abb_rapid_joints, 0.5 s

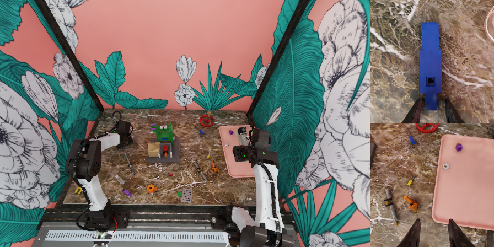R joints -12 61 65 -60 -13 -19, 266 -326 222, 57 10 -81, 17 -99 -1, 35. L joints -4 110 65 -21 -18 -36, 427 325 16, 41 28 -87, 58 -82 1, 33. Camera -122 -60 910, 63 -1 -78, 1 -100 2
T_ROB_R: MoveAbsJ [-12.3,61.0,64.6,-60.2,-12.8,-18.8], vmax, fine, tool0;
T_ROB_R: g_MoveTo 35.4;
T_ROB_L: MoveAbsJ [-4.4,110.4,65.5,-20.6,-18.2,-35.5], vmax, fine, tool0;
T_ROB_L: g_MoveTo 33.3;

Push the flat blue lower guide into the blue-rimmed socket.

T_ROB_R: g_MoveTo 35.1;
T_ROB_L: MoveAbsJ [-4.4,108.9,66.4,-22.9,-18.3,-35.2], vmax, fine, tool0;
T_ROB_L: g_MoveTo 0.0;
